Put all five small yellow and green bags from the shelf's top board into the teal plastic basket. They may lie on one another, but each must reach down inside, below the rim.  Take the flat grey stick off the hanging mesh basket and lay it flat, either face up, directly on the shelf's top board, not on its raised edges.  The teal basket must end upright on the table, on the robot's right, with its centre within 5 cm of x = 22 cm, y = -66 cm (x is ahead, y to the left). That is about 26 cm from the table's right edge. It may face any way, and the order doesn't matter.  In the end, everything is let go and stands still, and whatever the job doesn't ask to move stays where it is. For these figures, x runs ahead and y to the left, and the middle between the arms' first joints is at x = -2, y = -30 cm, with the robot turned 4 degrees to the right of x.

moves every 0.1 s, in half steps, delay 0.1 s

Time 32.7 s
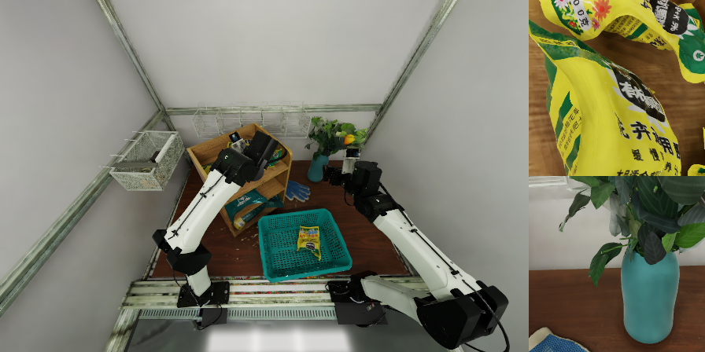C550 R576627360492534594599510505089 L486610350486561578588472538030

L485444405517514525490
L492444403519516523490
L487452430518510516490
L498464436514510509490
L512478437510512502490
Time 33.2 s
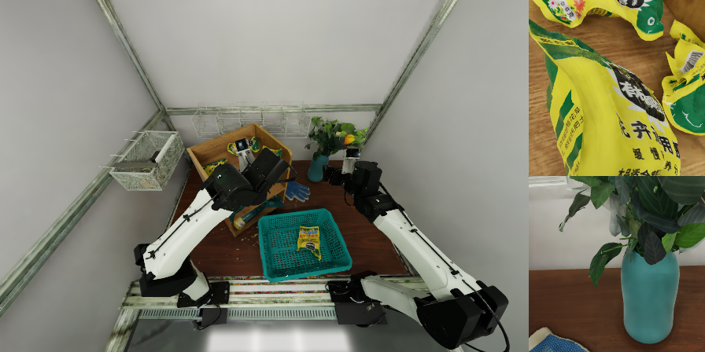C550 R576627360492534594599510505089 L490603334491555583596482522030

L526482427509518498490
L518482440509514495490
L515486443506512489490
L522490444503510483490
L536496436502514479490
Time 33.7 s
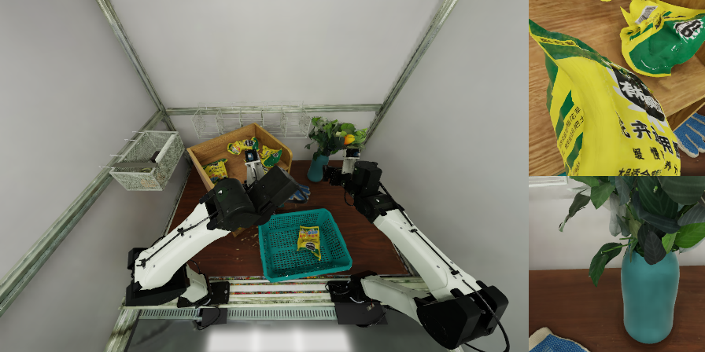C550 R576627360492534594599510505089 L498604322502555583598483508030

L529494449502510479490
L530502453499508479490
L536508453497508476490
L545516445493512474490
L536510453494510476490
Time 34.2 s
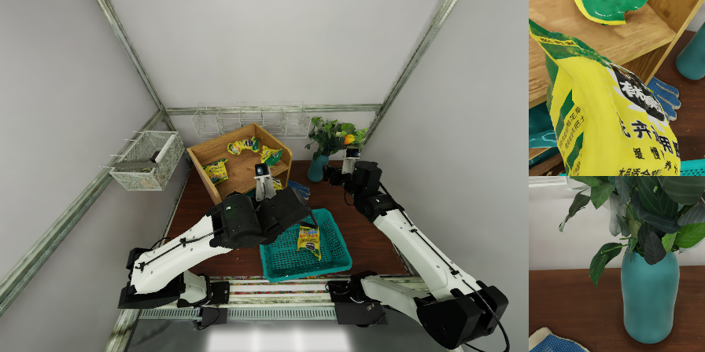C550 R576627360492534594599510505089 L508609313514557581598478499029

L534516460494506476490
L533524462494504476490
L541536456491504476490
L533522464492502477490
L531526471492500477490
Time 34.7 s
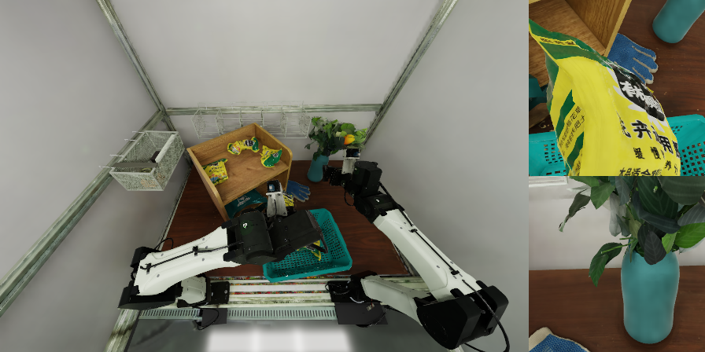C550 R576627360492534594599510505089 L517618304522562575596473494029

L531536477491496478490
L536556475489496483490
L529536479492498483490
L529544481492496483490
L527556486492492486490
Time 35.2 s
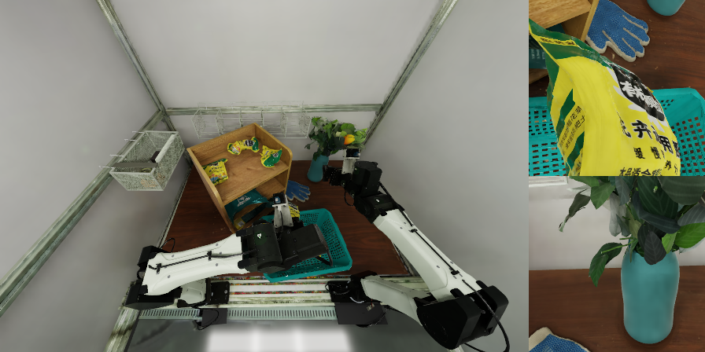C550 R576627360492534594599510505089 L522628301525565571595468496029

L529572484491492487490
L525554488493494487490
L523556490493492487490
L522560491493492487490
L523574490492490488490
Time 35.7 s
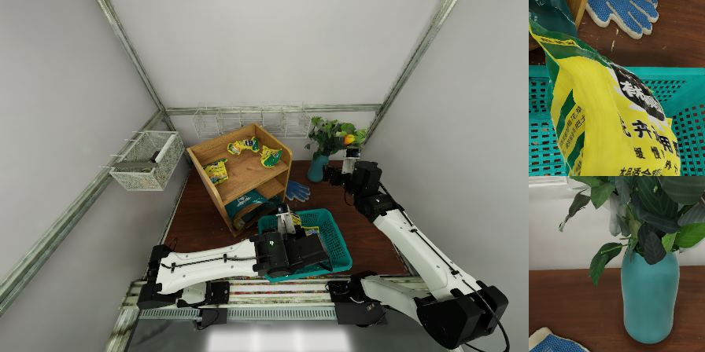C550 R576627360492534594599510505089 L526642299525569568594465501029

L519560491493492490490
L519560491493492490490
L516562491495492488490
L513574491493492490490
L512562492495494491490
